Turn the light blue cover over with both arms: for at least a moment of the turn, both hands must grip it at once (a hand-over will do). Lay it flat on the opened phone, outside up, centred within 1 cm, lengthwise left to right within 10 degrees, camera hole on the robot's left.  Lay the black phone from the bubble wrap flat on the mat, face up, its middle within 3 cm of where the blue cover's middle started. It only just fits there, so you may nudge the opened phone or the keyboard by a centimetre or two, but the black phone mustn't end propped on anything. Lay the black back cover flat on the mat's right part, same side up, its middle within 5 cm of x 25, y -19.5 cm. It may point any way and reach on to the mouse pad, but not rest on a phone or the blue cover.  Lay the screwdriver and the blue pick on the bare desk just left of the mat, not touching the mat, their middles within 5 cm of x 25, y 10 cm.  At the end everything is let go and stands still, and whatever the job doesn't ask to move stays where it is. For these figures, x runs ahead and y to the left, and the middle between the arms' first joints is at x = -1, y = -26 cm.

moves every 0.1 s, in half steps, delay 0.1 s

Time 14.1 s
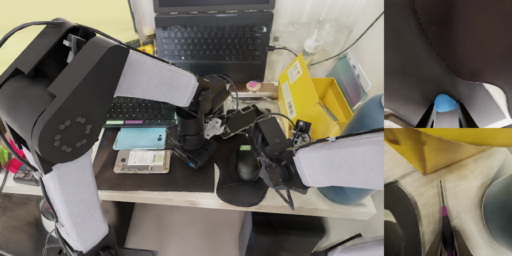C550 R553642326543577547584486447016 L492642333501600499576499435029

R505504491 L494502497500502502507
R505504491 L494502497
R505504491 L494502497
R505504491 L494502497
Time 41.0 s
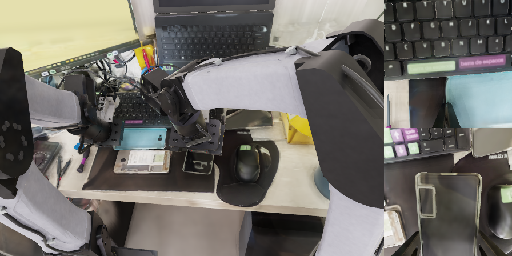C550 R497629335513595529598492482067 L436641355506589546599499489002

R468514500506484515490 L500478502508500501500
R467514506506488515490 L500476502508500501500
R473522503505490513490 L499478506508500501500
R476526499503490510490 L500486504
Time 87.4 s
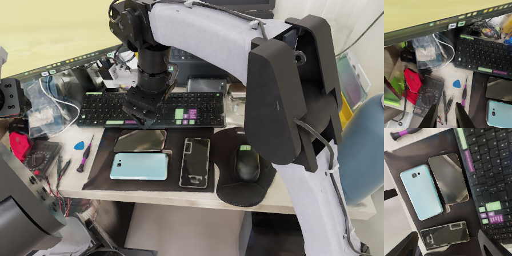C550 R468609346478597508535501594077 L402594342491577563599498516024

hold
hold
hold
hold
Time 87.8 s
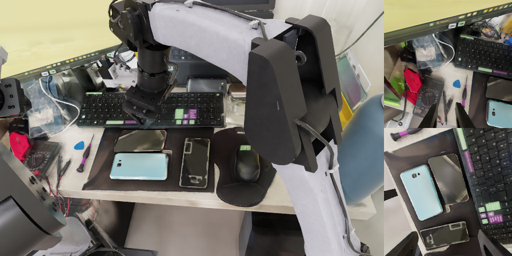C550 R468609346478597508535500594077 L402594342491577563599498516024

hold
hold
hold
hold
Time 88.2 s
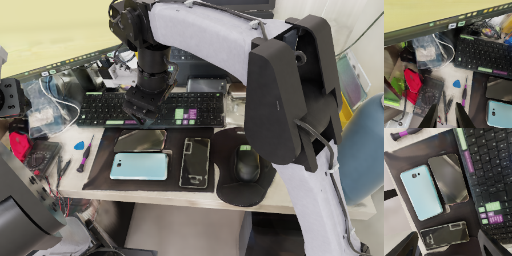C550 R468609346478597508535500594077 L402594342491577563599498516024

hold
hold
hold
hold
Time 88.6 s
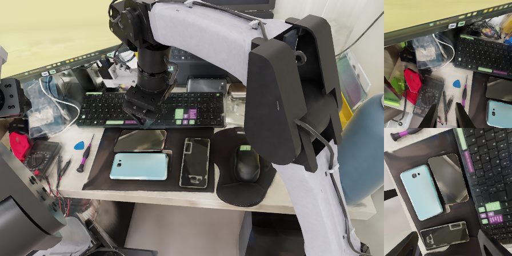C550 R468609346478597508535500594077 L402594342491577563599498516024

done
